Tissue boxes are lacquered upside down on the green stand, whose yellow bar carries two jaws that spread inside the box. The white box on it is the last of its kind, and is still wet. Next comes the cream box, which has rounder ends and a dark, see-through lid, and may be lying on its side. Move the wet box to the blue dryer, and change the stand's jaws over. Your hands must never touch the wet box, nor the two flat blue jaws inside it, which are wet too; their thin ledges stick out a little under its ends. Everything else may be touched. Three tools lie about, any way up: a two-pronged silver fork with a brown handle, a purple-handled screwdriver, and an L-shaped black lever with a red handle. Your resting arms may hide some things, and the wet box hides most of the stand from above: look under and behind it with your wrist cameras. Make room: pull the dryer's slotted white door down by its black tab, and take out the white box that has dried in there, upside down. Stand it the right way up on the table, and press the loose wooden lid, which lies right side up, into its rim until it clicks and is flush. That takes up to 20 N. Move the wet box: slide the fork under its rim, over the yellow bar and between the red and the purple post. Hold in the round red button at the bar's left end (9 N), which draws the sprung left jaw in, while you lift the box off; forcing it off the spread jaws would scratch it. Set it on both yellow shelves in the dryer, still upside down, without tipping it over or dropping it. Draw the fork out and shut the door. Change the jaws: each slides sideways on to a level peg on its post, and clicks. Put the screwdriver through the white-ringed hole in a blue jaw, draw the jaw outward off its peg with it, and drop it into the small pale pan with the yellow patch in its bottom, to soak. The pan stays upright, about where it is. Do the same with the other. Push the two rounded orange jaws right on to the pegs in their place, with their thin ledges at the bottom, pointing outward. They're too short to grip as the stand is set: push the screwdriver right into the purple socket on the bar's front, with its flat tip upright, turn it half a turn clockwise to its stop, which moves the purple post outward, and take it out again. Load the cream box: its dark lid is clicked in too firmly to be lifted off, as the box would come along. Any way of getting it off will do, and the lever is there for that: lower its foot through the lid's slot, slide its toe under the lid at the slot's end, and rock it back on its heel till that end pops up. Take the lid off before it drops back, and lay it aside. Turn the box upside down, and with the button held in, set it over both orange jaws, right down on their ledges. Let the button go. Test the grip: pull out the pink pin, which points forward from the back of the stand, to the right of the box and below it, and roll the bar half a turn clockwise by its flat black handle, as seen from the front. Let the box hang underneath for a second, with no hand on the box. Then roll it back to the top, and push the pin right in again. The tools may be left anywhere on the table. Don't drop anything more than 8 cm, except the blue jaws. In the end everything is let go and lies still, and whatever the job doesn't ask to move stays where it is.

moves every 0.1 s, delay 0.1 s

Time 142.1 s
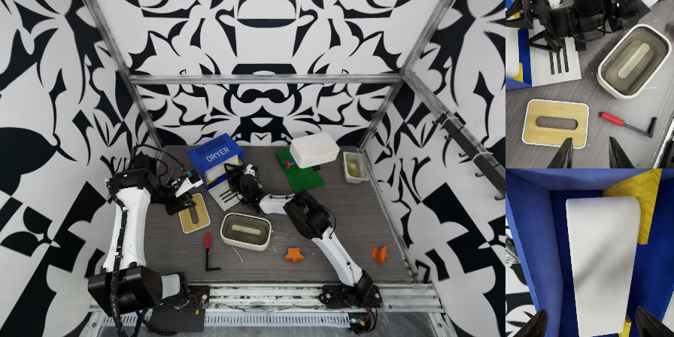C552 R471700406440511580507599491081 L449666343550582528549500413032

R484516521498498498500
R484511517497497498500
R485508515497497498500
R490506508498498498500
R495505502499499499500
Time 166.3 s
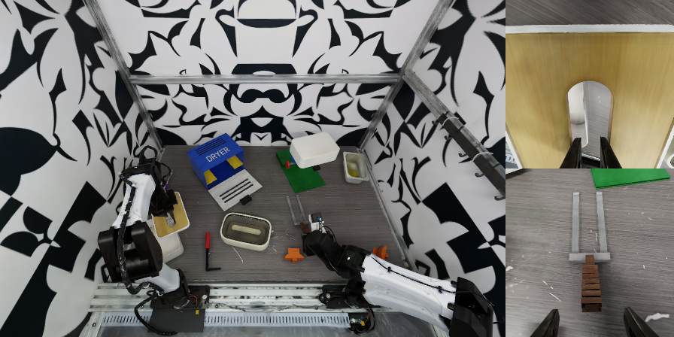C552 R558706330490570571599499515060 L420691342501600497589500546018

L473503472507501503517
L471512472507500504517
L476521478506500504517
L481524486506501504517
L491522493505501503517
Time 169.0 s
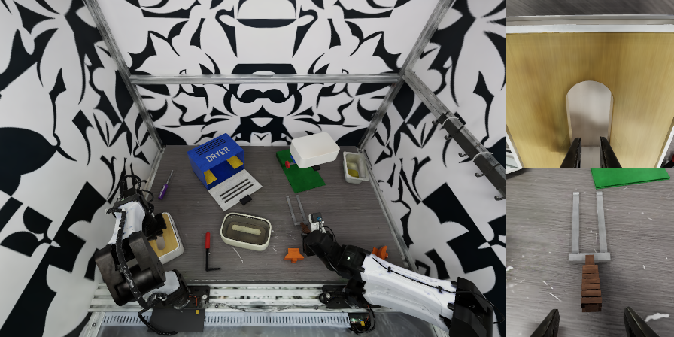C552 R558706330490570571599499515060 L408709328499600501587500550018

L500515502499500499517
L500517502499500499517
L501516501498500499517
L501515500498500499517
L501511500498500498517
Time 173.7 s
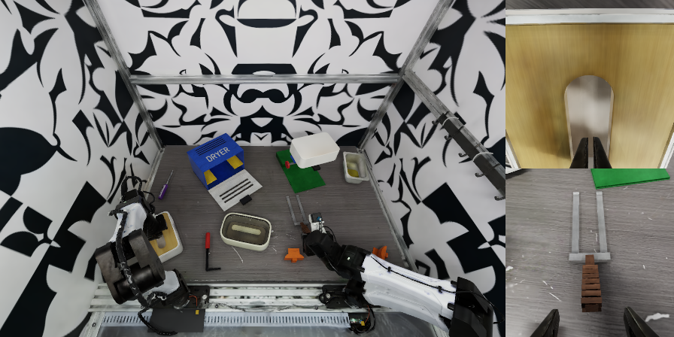C552 R558706330490570571599500515060 L408712330498600503587500550006

hold
hold
R496508508501498501500
R491516516502497502500
R492521519502497502500
R492520520501497501500
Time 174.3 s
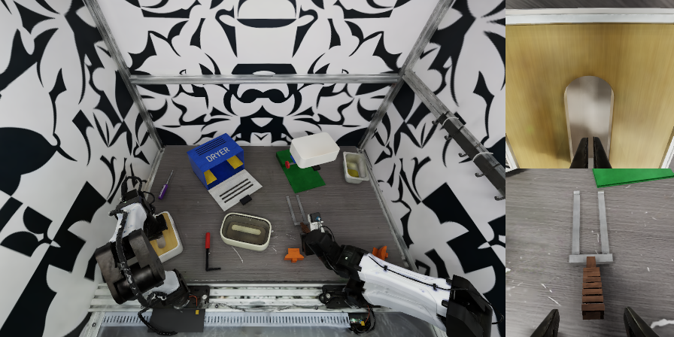C552 R558708331489570571599500515060 L408712330498600503587500550006

R492509520503498503500
R492501521504500503500
R493498515503500503500
R495497509502499502500
R495494506503499502500
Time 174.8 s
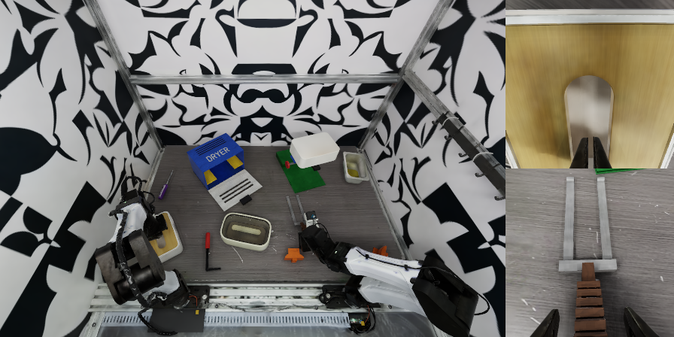C552 R558717336491572569599498515060 L408712330498600503587500550006

R496494505503499502500
R497495504
R498496504
R499497503
R500498502
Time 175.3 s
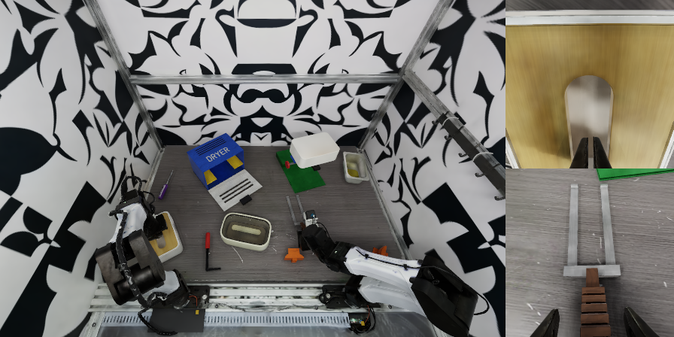C552 R556716337489571570599499516060 L408712330498600503587500550006

hold
R500499500500500500460
R500499500500500500460
R500499500500500500460
R500499500500500500479
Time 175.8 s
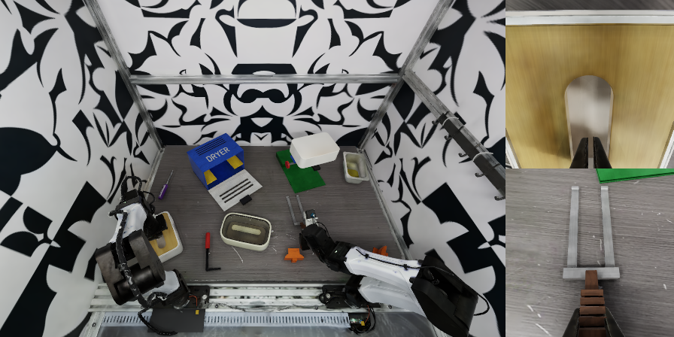C552 R556716338489570570599499516020 L408712330498600503587500550006

R500500500500501500481
R500500500500501500481
R500500500500501500481
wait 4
R504490495496497497490 L504482498498500498500
R506480490493494493490 L508464495498499496500
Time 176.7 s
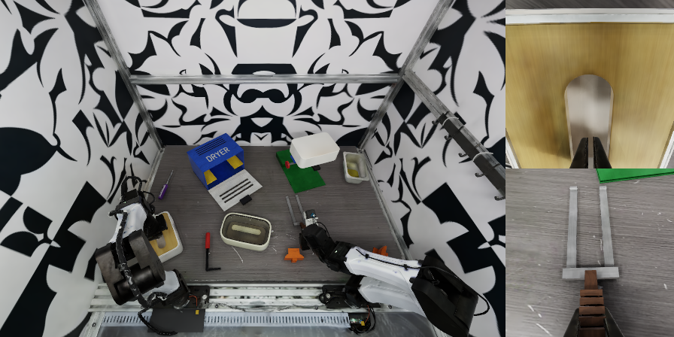C552 R556716338489570570599499516020 L408712329499600503587500550006

R517470493492490494490 L507456507503501498500
R528467499492488496490 L507457520509502500500
R542473502491488496490 L515478533514506500500
R541478501491485495490 L521494544517509500500
R536480499490483496490 L531498559523513500500
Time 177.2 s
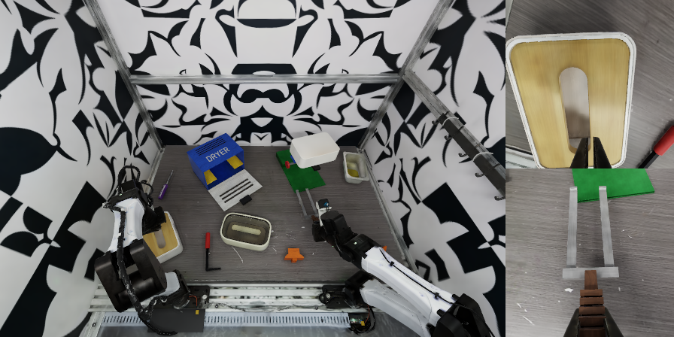C552 R569702340491574567599498516020 L411700334499600509589497545006

R532478498490481498490 L538496570528516500500
R532473497492481501490 L547492578532520499500
R532469497494481502490 L553488583535521498500
R528467494497481504490 L560484582536524497500
R523465492499481505490 L565482580536526496500
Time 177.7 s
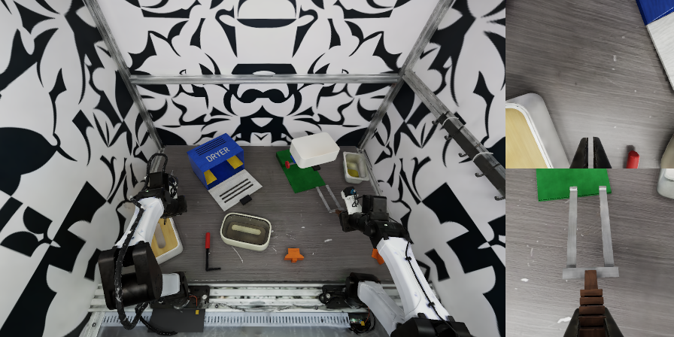C552 R592691343492581558598497518020 L430700355507593537598486517006

R513464488503482506490 L570481576536526495500
R506464485506483507490 L574480572535527494500
R493473479508487508490 L578471569537528493493
R485481475509491508490 L581460569539529492493
R472487483511495505490 L585458561539530491500
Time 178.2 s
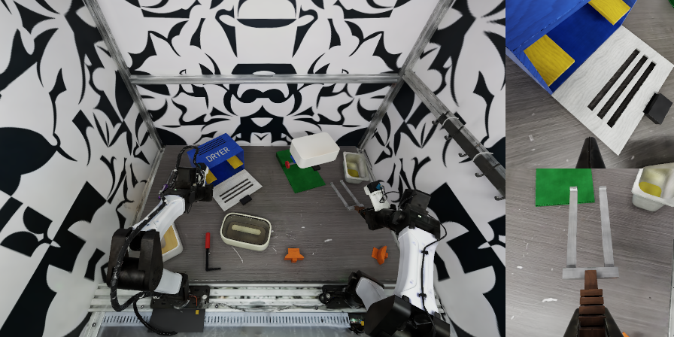C552 R603678338486579560597499524020 L459697377530574560595480477000

R465489494514498502490 L589457555539531490500
R466491515511497502490 L590456546538531489500
R477488533509499502490 L590457539538531488500
R488491539506500503490 L585459531535530488500
R491493536504501503490 L581461524533528488500
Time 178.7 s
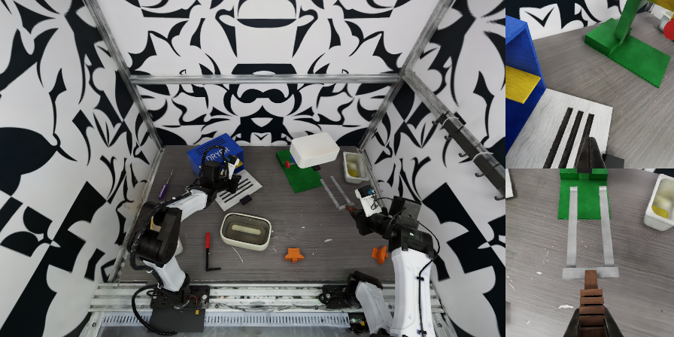C552 R592675338483572567595495530020 L491693390561549563577484438000

R492490521505500503490 L572464517530526489500
R492488509505498504490 L565467513528524489500
R495486504506498503490 L554472510525520490500
R495487504506498503490 L547477508522517491500
R494488504505497503490 L542484510516510494500
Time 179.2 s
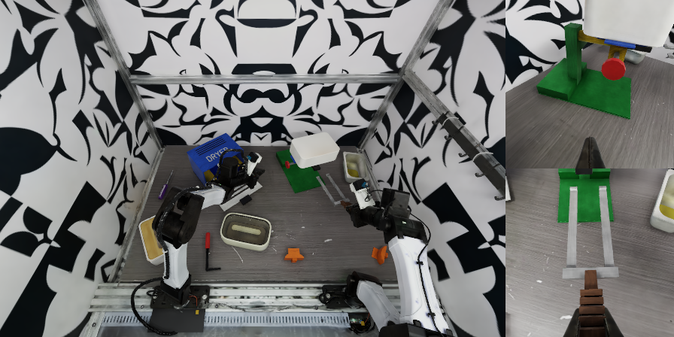C552 R591677343482574565596498529020 L514688394580529552556493418000

R494489504505497503490 L540488514511506496500
R494489504505497503490 L536490513508503497500
R494489504505497503490 L529493512507502497500
R495490504505498502490 L517497510505501498500
R496492504504498501490 L509499509504500498500
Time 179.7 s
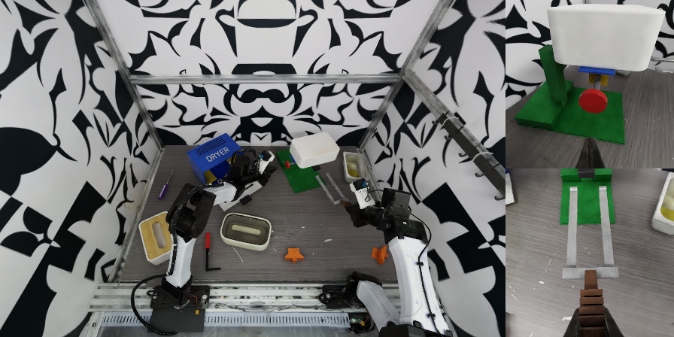C552 R590676343480573566595499530020 L529686396586521546548498412000

R498494503503499501490 L505498508504499498500
R499497502 L504497508504499498500
L505497507504500498500
L505497507504500498500
L504496506504500498500
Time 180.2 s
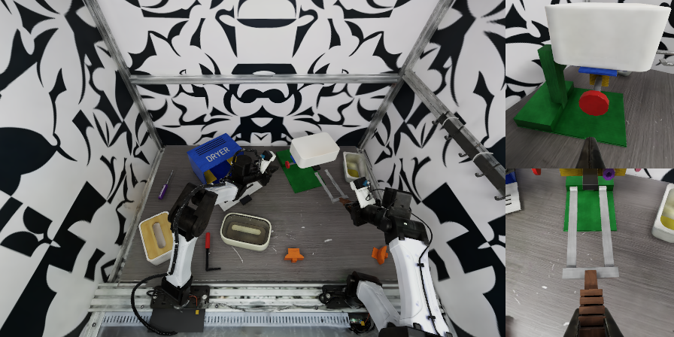C552 R589674344478570568595499531020 L530686397586521547548499412000

L503495503503500498500
L502494502503500499500
L502495501
L501498500
hold
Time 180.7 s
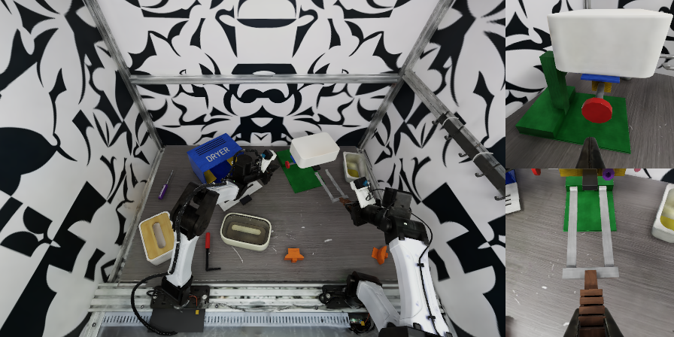C552 R589674344478570568595499531020 L531685398586518547548501412000

L500503499
L500503499
L500503499
L499503499
L499503499
L500503499
L499502500
L499503500
R498502506 L508503503
R497502512 L516504506
R496502517501501500490 L522503508
R495499519 L523501508
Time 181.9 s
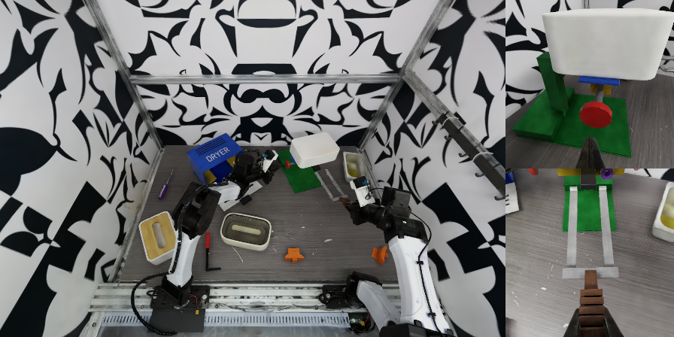C552 R589675346478571567595500531020 L534686399587518547547501412000

R497497514503501500490 L514499506
R499495509504500499490 L505498505
R500495505503500499490 L500499504
R499497503 L499498503
R499498502 L499498503
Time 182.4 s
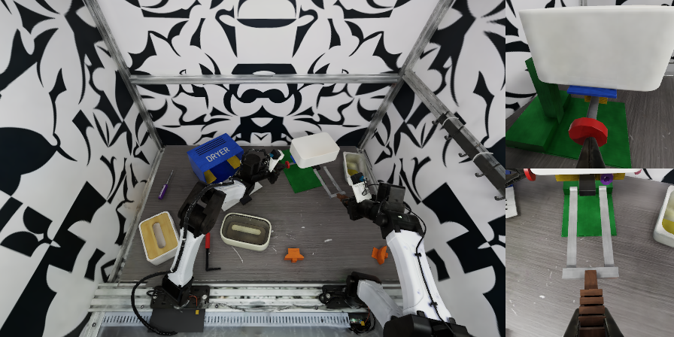C552 R588675349478570568595501530020 L539686400587518546547501412000

R499498502 L499497503
R499499501 L499497503
L500498502
hold
hold
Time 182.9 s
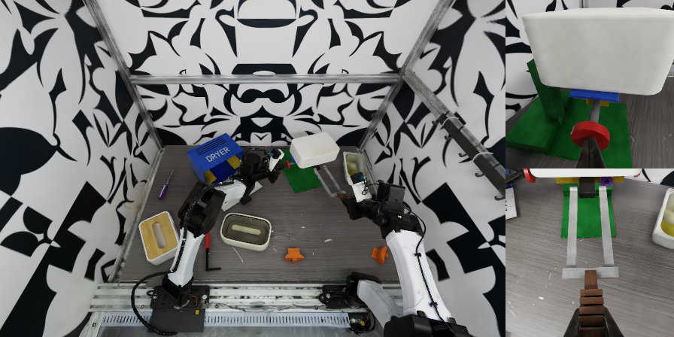C552 R588675350478569569595500530020 L539686401587518547547501412000

R497499508
R494497517
R492494526
R493489531
R493489533
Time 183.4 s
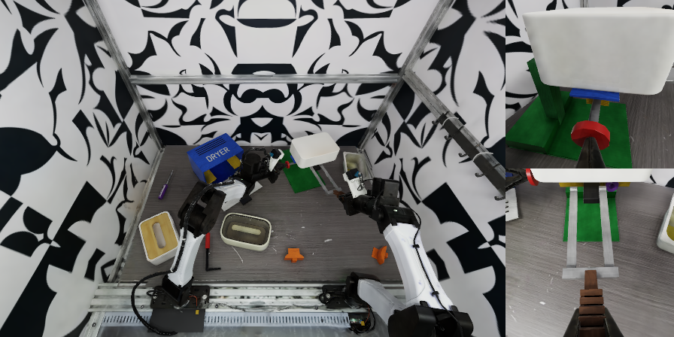C552 R585675355477570567595500532020 L539686401586518547547501412000

R493491533502503500490
R493496533502503500490
R494499533
R494501534
R494501535
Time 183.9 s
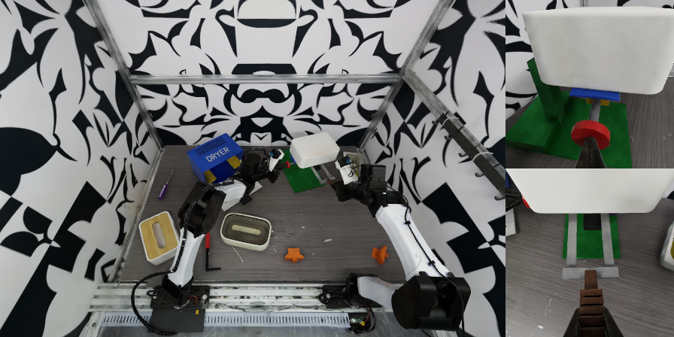C552 R582673366477570568595500532020 L539686401586518547547501412000

R494500534
R494499533
R494498530
R495498528
R497498519
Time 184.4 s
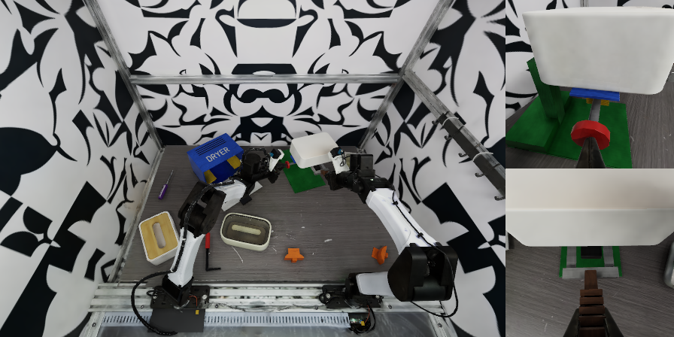C552 R578675379478570568595499531020 L539686401586518547547501412000

R500499511
R501499504
R502499503
R501499502
R501499503
R501499502
R501499502
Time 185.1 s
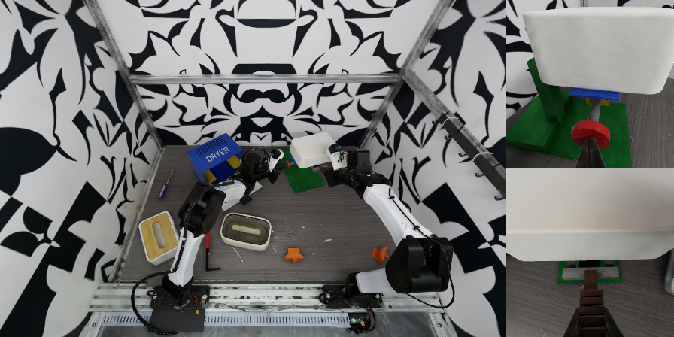C552 R578674383479569569595499530020 L539686401586518547547501412000

hold
hold
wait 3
R500498500 L506500500
R500496500 L512500501
R500495500 L518500501
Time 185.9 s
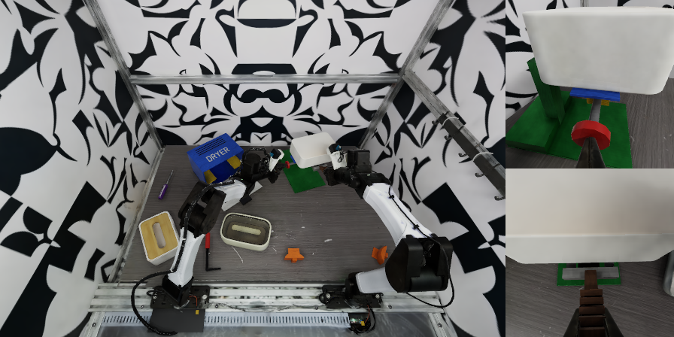C552 R578674383479569570595499530020 L539686401586518547548501412000

R500496499 L523499500
R500499498 L521499499
R500502497 L519499496
R500502497 L517499494
R500502497 L516498494
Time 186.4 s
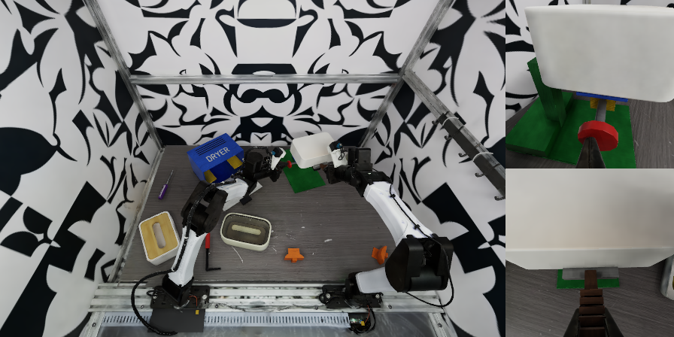C552 R578672384479568570595498530020 L541687403586519548548501413000

R500502497 L516498494
R500502497 L516498493
R500502497 L516498493
R500502497 L516498494
R500502498 L516498494
L516498494
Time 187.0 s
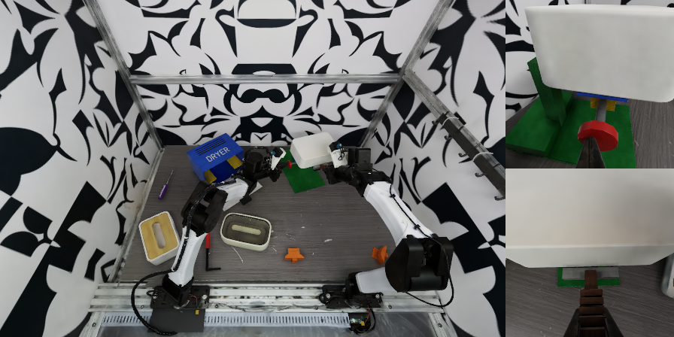C552 R578672383479569569595499530020 L541687403586519548549501413000

L516498494
L516498493
L516498494
R501495500 L516498494
R502490500 L516498494
R502484500 L516498493
R501481500 L516498494
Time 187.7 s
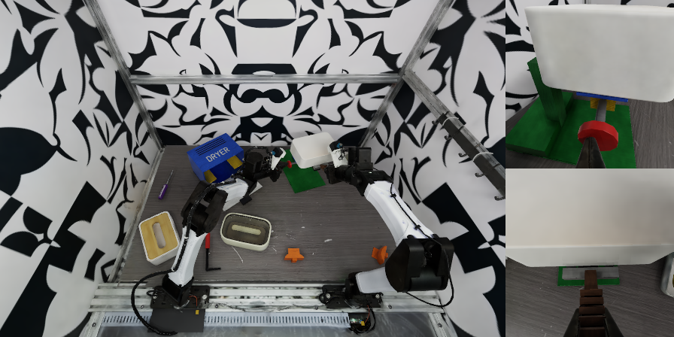C552 R578671383479569569595499530020 L541687403586519548549501413000

R500477502 L516498494
R500472504503499501490 L516498494
R500466506504499501490 L516498494
R499462506505499501490 L516498493
R499464506506499501490 L516498494
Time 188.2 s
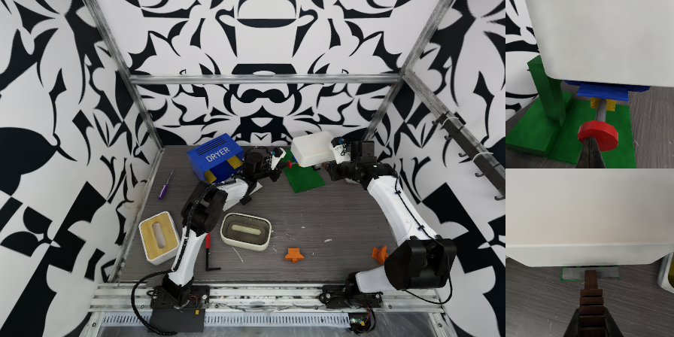C552 R578667382479573566595500530020 L541687403586519548549501413000

R499467505505499501490 L516498494
R499477504504499501490 L516498494
R499484505504499501490 L516498494
R499489505505499501490 L516498494
R499490506505499501490 L516498494
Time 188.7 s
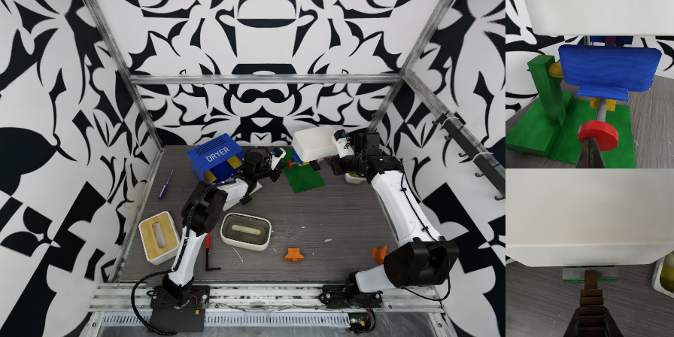C552 R578658382480572566595500530020 L541687403586519548549501413000

R499488507506499501490 L516498494
R499488507506499501490 L516498493
R499488507506499501490 L516498493
R499488507506499501490 L516498494
R499489506505499501490 L516498494
R500492504504499500490 L516498494
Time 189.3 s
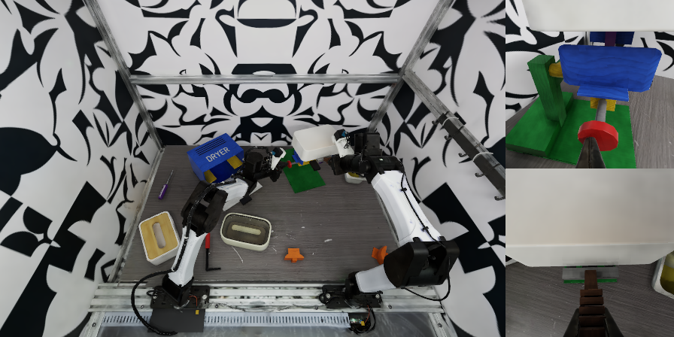C552 R578658382479571567595500530020 L541687403586519548549501413000

R500494503 L516498494
R500496501 L516498494
R500498500 L516498494
L516498493
L516498494
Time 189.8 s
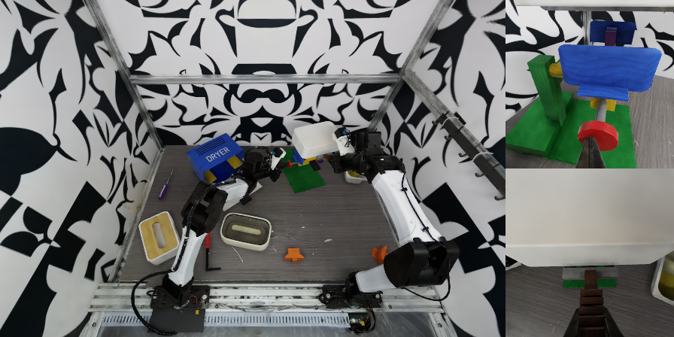C552 R578656384478569569595500531020 L541687403586519548549501413000

L516498494
L507500491501502499500
L499502488501503500500
L494502487501504500500
L490501487501503500500
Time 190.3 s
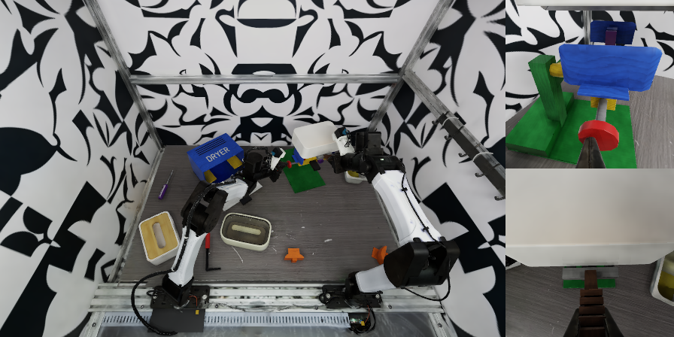C552 R578656384478569569595499531020 L540687403586519548549501413000

L488495485501504500500
L488487483503505499500
L479482479503506498500
L468475479505505498500
R503503481497499500490 L452475483500498499514
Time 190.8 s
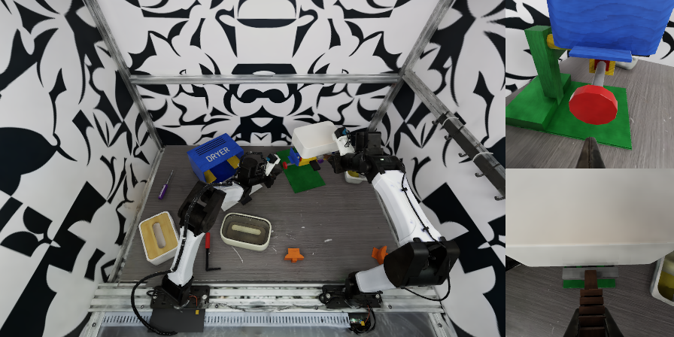C552 R578656384478569569595499531020 L534695398586524545547497412000

R506505462495498500490 L441477490496492501507
R510503448494499500490 L442475493492487503510
R511501440494499500490 L448475493489485505500
R504501443494500500490 L455478491487484506513
R498504446494502500490 L457485489486484506508
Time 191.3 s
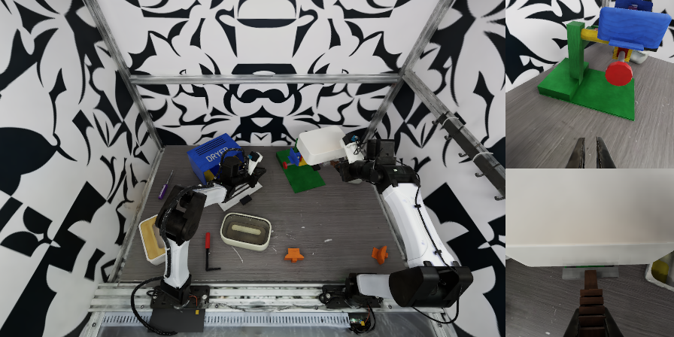C552 R581652371479569569595498530020 L514688397579530554558492419014

R475507461495500500490 L448493485482481508516
R458508475497499500490 L439499482478478509512
R440513487497496501490 L426492477476474510523
R437517494496497501490 L418483473476471510517
R439521499498499501490 L413483463474469511526
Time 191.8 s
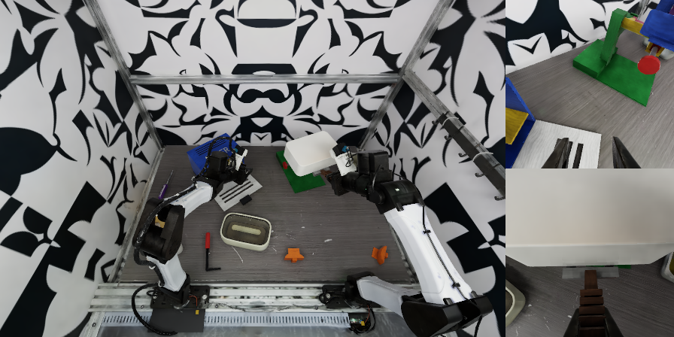C552 R568649358474568569592498538020 L497683394563546563575485436039

R439523503500499502490 L411487456473469511517
R442531506501499502490 L414491449472469511522
R443537507501499502490 L416494442472470511514
R447543508501499501490 L420497437472472511508
R448546508502499501490 L424496433473473511500
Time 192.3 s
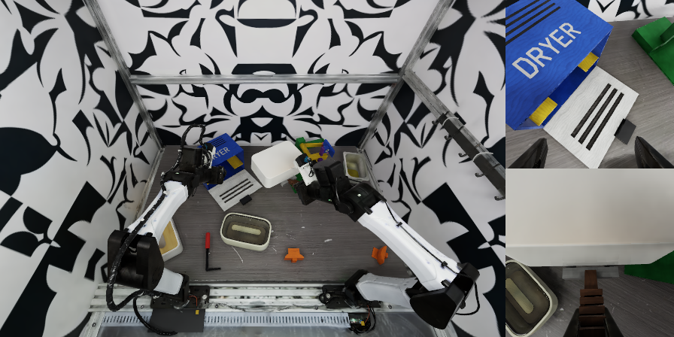C552 R538659354462569562585500552020 L462675382527572564596483478077

R453546507502499501490 L432497434476475510500
R456543506502499501490 L439497435478477509500
R463538507502500501490 L449498439481480507500
R469534508503500501490 L455498444483483506500
R475533508503500501490 L463499450485486506500
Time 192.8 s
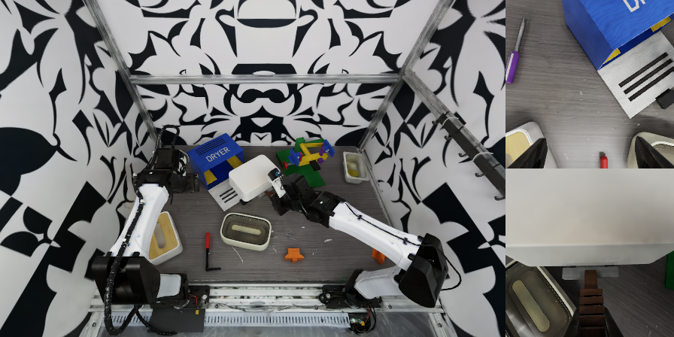C552 R519676354456570557580501560020 L437674363502588548599492510077

R478534507502498500490 L469500455487488505500
R481535508 L477500462490490504500
R482537508502499500490 L481500467493492503500
R485536510501500499490 L490498479497495502500
R488535512500502497490 L496498489500498501500
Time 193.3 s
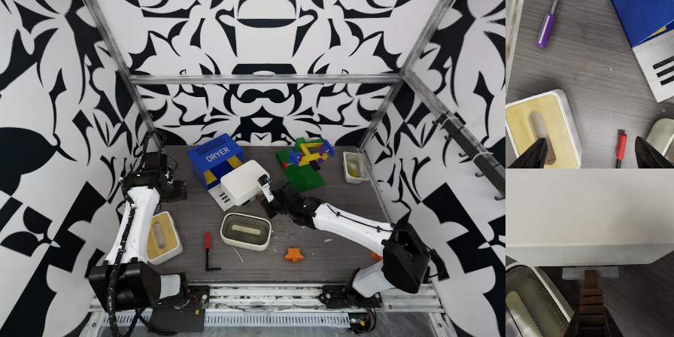C552 R512686356454569556578501563020 L427675353492593536597499523077

R484531519500502497490 L500499492
R480527525 L500500492
R477516530 L500500492
R476505533504502501490 L500500492
R479498529504501502490 L500500492
